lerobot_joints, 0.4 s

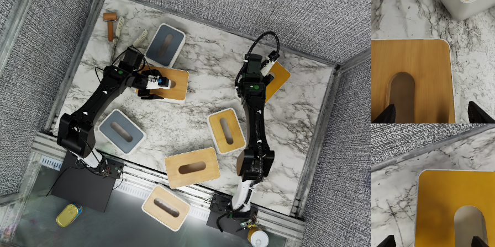R joints 16 132 116 -38 27 31, 578 -220 130, 62 -30 -72, -43 -90 1, 69. L joints -7 106 79 -45 42 65, 377 139 130, 12 -70 -71, -98 -18 0, 69. Camera 167 -29 1199, 10 3 -99, 31 -95 0
{"right_j1.pos": 16.2, "right_j2.pos": 132.0, "right_j3.pos": 116.3, "right_j4.pos": -38.5, "right_j5.pos": 27.2, "right_j6.pos": 31.2, "right_grip.pos": 73, "left_j1.pos": -7.3, "left_j2.pos": 105.8, "left_j3.pos": 78.7, "left_j4.pos": -45.3, "left_j5.pos": 42.3, "left_j6.pos": 65.0, "left_grip.pos": 73}

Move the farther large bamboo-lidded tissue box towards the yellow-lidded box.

{"right_j1.pos": 16.2, "right_j2.pos": 132.0, "right_j3.pos": 116.3, "right_j4.pos": -38.5, "right_j5.pos": 27.2, "right_j6.pos": 31.2, "right_grip.pos": 72, "left_j1.pos": -8.4, "left_j2.pos": 108.0, "left_j3.pos": 71.8, "left_j4.pos": -35.9, "left_j5.pos": 41.3, "left_j6.pos": 63.9, "left_grip.pos": 72}
